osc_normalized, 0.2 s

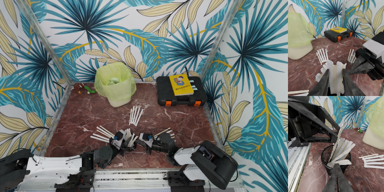R 174 -36 106, 27 94 -22, 96 -27 3, 0. L 184 15 161, 77 -59 -25, -61 -79 -1, 33. Camera -95 -62 877, 62 -2 -79, -2 -100 1

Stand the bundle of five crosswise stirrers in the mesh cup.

[0.001, 0.005, 0.004, 0.000, 0.000, 0.000, 1.00, -0.014, 0.002, -0.059, 0.000, 0.000, 0.000, 0.50]
